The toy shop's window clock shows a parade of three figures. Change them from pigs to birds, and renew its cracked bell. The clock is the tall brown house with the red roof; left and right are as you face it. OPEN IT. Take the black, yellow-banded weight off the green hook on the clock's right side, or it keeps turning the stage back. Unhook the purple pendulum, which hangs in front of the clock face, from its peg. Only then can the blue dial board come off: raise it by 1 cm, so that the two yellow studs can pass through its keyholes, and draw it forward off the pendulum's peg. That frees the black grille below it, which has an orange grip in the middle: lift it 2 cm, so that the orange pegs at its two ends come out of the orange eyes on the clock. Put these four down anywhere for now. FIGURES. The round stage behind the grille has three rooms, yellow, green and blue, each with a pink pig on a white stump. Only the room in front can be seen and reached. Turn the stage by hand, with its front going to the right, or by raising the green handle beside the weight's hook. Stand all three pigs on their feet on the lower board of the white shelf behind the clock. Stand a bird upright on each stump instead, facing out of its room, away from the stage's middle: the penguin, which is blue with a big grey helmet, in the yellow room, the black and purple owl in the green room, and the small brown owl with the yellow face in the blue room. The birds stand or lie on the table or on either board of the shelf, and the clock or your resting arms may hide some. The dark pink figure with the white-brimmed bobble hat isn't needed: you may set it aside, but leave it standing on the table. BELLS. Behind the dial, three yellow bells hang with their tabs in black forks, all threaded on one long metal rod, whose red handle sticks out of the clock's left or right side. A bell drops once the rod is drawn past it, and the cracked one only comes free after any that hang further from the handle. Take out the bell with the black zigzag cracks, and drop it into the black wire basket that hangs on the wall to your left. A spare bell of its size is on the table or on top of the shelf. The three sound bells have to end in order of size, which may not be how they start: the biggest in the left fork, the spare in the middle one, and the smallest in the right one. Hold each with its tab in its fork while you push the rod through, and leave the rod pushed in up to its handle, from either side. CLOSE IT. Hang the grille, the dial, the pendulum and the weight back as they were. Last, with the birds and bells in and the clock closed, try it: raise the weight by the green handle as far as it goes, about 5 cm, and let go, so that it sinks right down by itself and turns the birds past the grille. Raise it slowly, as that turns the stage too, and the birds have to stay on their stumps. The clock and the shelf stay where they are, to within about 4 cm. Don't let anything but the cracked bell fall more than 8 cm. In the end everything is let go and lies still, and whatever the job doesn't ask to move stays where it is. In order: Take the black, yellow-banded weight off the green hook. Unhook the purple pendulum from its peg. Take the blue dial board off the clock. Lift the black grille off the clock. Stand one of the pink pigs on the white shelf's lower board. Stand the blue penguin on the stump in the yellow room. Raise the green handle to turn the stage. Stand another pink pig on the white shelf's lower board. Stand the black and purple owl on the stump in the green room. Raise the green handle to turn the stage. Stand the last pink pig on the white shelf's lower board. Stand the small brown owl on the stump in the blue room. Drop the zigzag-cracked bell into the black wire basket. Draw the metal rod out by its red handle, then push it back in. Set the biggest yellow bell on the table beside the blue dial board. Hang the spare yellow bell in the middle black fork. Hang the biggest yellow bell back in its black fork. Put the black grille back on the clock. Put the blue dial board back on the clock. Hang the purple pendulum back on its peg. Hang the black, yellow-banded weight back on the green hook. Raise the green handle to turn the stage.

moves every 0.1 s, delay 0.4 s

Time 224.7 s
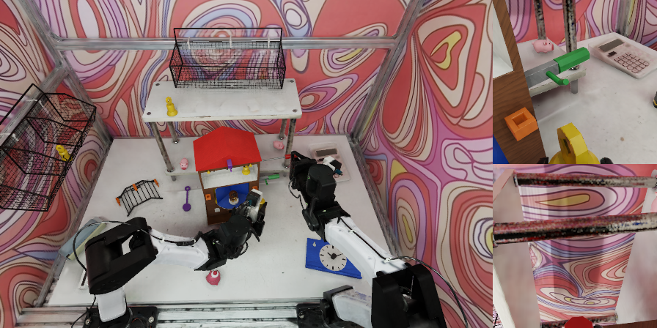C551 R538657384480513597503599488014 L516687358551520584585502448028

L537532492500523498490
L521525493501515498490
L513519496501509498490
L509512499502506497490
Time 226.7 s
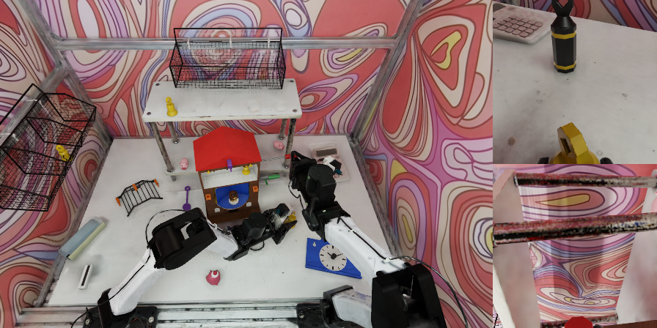C551 R538657384480513597503599488014 L543713357584523549550499414028

L499501501500499501530
L499501501500499501525
L499503500
L498504500
L499504500
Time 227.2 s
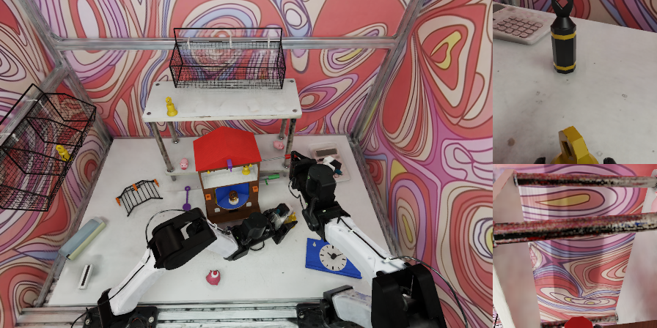C551 R538657384480513597503599488014 L543713357584522549550499414044

L499504499
L499504499
L488501493
L477497487
L467490481
L466471480502500497500
L464446483504501491500
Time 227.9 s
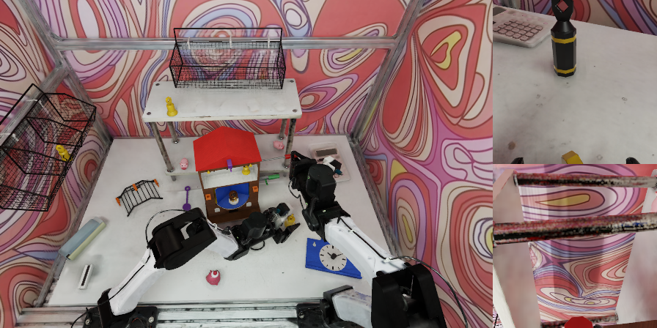C551 R538657384480513597503599488014 L543713357584522549551499414056

L460434485505502487500
L453427485504503485500
L450425484504504485500
L450425480503505485482
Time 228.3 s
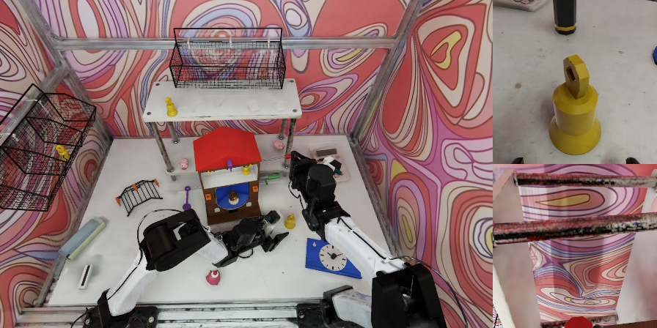C551 R538657384480513597503599488014 L532717351582530548551499414056

L450426478502507485482
L450431476501507485490
L448438475499508487500
L448445474498508490500
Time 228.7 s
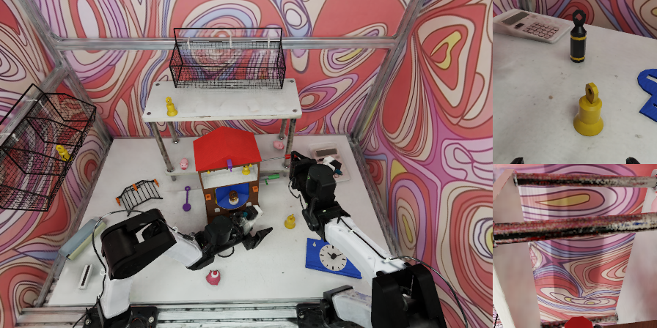C551 R538657384480513597503599488014 L515698348584521550551497414052

L447450475496509492500
L446457486495509496500
L445466496494510499500
L449479513492510504500
